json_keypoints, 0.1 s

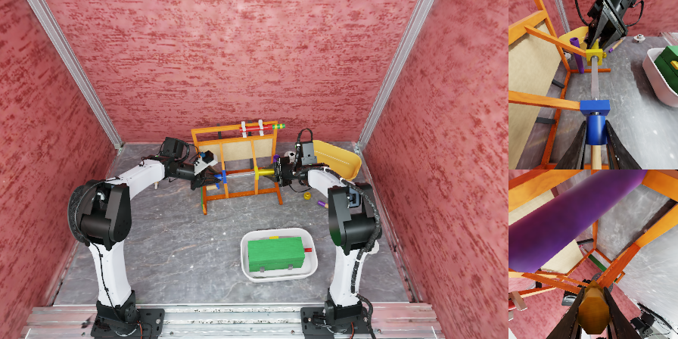R 470 -112 133, 39 77 -51, -71 -11 -70, 24. L 441 71 136, 14 -86 -50, -99 -15 -3, 24. Camera -131 -60 883, 63 -1 -77, -1 -100 0
{"right": {"points": [423.2, -204.0, 194.2, 485.5, -109.7, 148.1, 454.2, -114.4, 117.4]}, "left": {"points": [423.9, 173.5, 195.6, 419.2, 67.5, 135.4, 462.5, 74.0, 136.6]}}

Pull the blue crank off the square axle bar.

{"right": {"points": [427.0, -219.0, 193.3, 491.3, -132.1, 138.9, 469.0, -134.7, 117.2]}, "left": {"points": [420.6, 201.0, 192.9, 425.1, 98.6, 128.6, 455.6, 104.7, 128.5]}}
